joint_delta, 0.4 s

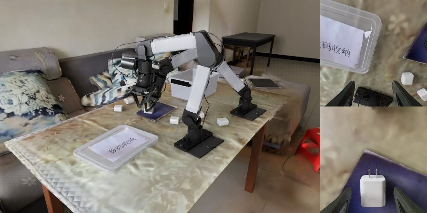R joints 51 134 110 -47 7 18, 349 172 41, 30 19 -94, 53 -85 0, 73. L joints 25 78 68 -74 0 0, 218 331 151, 8 4 -100, 41 -91 -1, 65. Camera -533 988 553, 64 -66 -39, -71 -70 0

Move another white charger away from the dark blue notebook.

R501516500508501500499 L500500499500500500501
